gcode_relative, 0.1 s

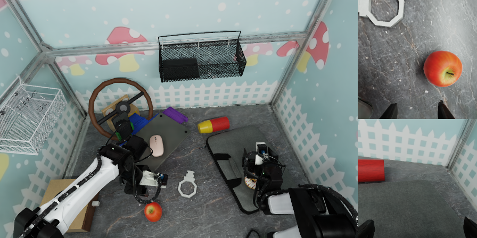R 366 -333 117, 98 -13 -17, -10 -98 18, 92. L 216 138 141, -8 -26 -96, -98 18 3, 43. Camera -50 1 861, 64 0 -77, -4 -100 -3

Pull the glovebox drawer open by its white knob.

T2 G91 G1 X1.6 Y24.2 Z0.9 A2.4 B-1.4 C0.9 S43.5
